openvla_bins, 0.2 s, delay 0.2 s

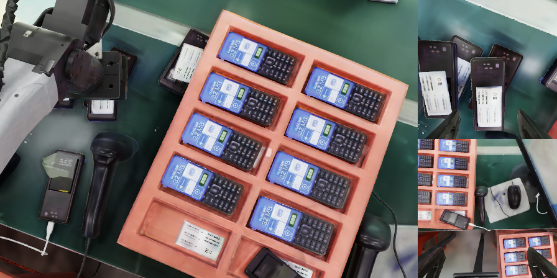R 209 199 458, 18 -21 96, 93 34 -10, 93. L -170 -88 796, 1 0 100, 100 1 -1, 66. Camera 815, 0 -24 -97

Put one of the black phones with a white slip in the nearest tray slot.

128 128 128 128 128 128 255 130 128 131 128 128 128 181
